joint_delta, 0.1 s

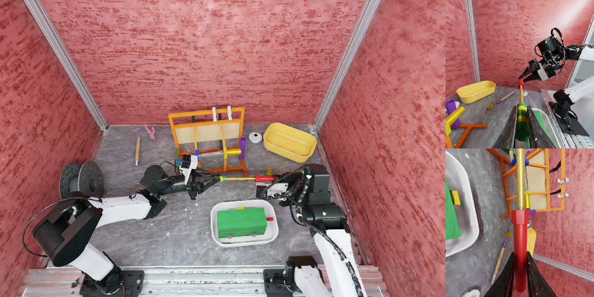R joints 1 44 46 -38 -20 -86, 259 -240 241, 76 35 -55, 61 -5 79, 17. L joints -38 92 40 64 46 -15, 252 -44 266, 10 -99 14, -99 -8 12, 16. Camera -131 -60 883, 63 -1 -77, -1 -100 0

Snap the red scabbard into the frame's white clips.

R500500500500500500486 L474530526498475508484
